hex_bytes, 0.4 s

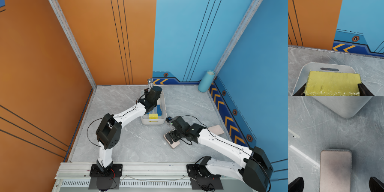R 184 791 316, -24 91 34, 82 0 57, 94. L 54 637 593, 5 32 95, 98 -20 1, 58. Camera 881, -1 77 64, 100 1 0

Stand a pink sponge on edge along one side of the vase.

7A67F99087DC80084001384D81A8ED7FE7F5801745
